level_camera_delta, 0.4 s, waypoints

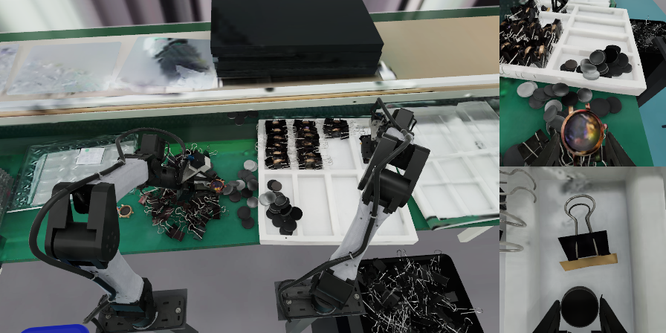R 397 850 630, 2 86 51, 100 -1 -2, 34. L -123 749 441, 87 48 9, 13 -4 -99, 40. Camera 877, -1 83 56, 100 2 0

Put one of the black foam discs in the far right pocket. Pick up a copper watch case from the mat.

R503495505503498501494 L553493517502517501495
